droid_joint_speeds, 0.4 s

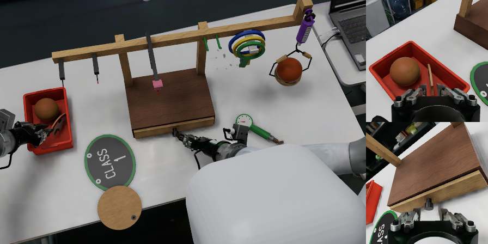R joints -1 40 -76 103 123 21 18, 515 -70 54, 68 44 -59, -6 -77 -64, 35. L joints -16 -37 82 -60 -70 9 33, 641 313 70, 44 -46 -77, -72 -69 0, 21. Camera -31 79 1314, 42 -12 -90, -27 -96 0

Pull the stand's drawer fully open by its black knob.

[-0.02, 0.12, 0.02, -0.16, 0.03, -0.02, -0.03, 0.60, -0.17, 0.22, -0.07, -0.34, 0.07, 0.25, -0.07, 0.76]
